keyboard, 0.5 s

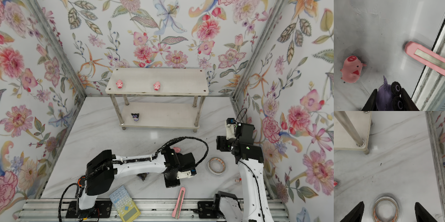R 285 692 389, 1 78 63, 100 0 -1, 71. L 25 821 241, 5 100 -2, 16 -3 -99, 34. Camera 876, 0 77 64, 100 0 0

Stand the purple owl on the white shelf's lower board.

L> a1 r3 w2 l1 x5
